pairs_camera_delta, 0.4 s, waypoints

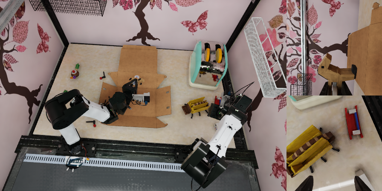R 373 80 875, 3 -5 100, 95 30 -2, 58. L -41 -74 897, 40 -79 46, -3 49 87, 17. Camera 915, 2 -50 -87

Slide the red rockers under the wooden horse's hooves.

R: position x=+57 y=+21 z=+51 rotation rx=+9.7 ry=+7.0 rz=-5.9 grip=-1 | L: position x=-1 y=+1 z=+3 rotation rx=+0.0 ry=+0.5 rz=-0.4 grip=-8
